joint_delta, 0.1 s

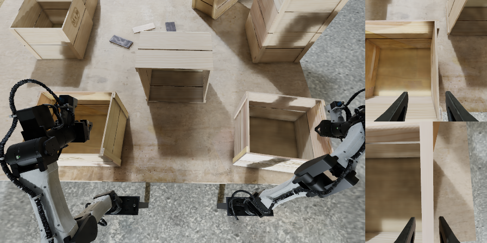R joints -49 112 111 -73 -15 -40, 312 -609 191, 36 -3 -93, -13 -99 -1, 31. L joints 17 70 99 -81 11 13, 259 355 350, 63 -1 -78, 0 -100 1, 49. Camera 3 2 952, 41 0 -91, 1 -100 0

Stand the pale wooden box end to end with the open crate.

R500500500500500500472 L500500500500500500499
